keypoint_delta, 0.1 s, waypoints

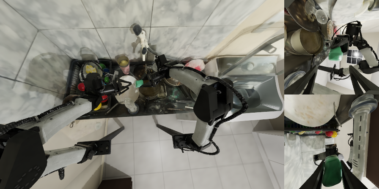R 4 489 211, -89 35 -30, 31 -2 -95, 39. L -72 468 186, 90 29 31, 31 -95 0, 78. Camera 666, 3 96 27, 100 -3 0

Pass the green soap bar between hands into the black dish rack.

R500500500512500463488501536 L530509511499506498501498498
